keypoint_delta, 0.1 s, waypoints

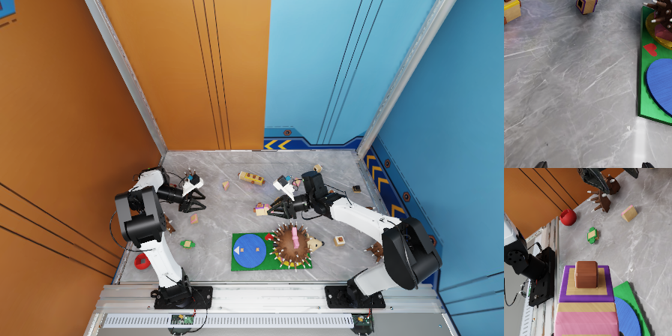R 65 690 377, -94 32 -7, 14 58 80, 31. L -211 754 450, 83 55 5, 21 -23 -95, 58. Camera 884, 0 76 65, 100 1 0

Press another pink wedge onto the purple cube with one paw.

R500500501505517523496481474 L456507479478540505470524516
